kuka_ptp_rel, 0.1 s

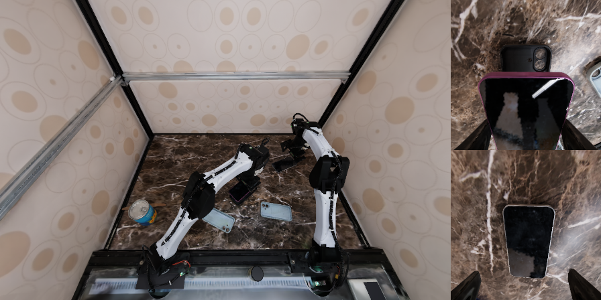R joints -2 141 134 -78 0 64, 494 -317 76, 8 1 -100, -91 -41 -8, 94. L joints -49 138 130 -82 1 1, 310 -46 90, 0 -2 -100, -76 -65 1, 71. Camera -60 61 798, 64 -1 -77, -1 -100 1

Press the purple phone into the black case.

R: GRIP(94.6)
L: PTP_REL {A1 -0.03, A2 0.29, A3 -1.14, A4 1.22, A5 0.06, A6 -0.12}
L: GRIP(30.1)
